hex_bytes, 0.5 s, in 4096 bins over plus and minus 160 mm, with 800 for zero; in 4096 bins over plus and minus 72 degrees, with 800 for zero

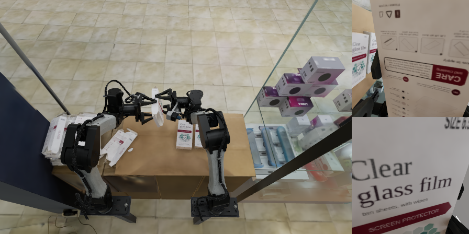R -71 753 562, -100 -5 -5, 4 -98 19, 77. L -85 749 522, 99 9 12, 7 -97 21, 93. Camera 943, 2 84 54, 100 -2 0

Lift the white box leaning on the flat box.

8028057FF8017FF8093477E37D189980B7E77D5013
